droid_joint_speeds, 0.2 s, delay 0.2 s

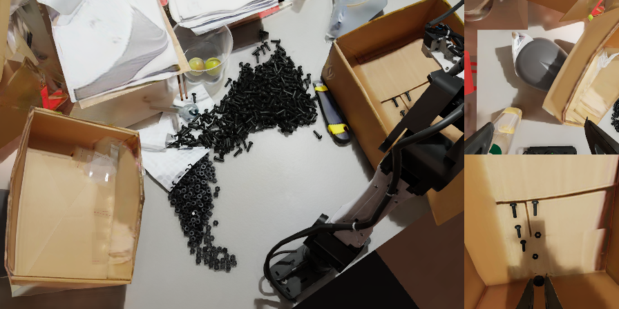R joints -74 110 92 -70 -2 -59, 108 -583 113, 5 -3 -100, -24 -97 1, 9. L joints 13 77 97 -86 7 12, 269 274 304, 43 -2 -90, -1 -100 2, 92. Camera -14 -18 932, 29 -19 -94, -55 -84 0

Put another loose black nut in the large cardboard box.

[-0.05, 0.06, -0.19, 0.28, -0.03, -0.08, 0.96, 0.00, 0.00, 0.00, 0.00, 0.00, 0.00, 0.00]
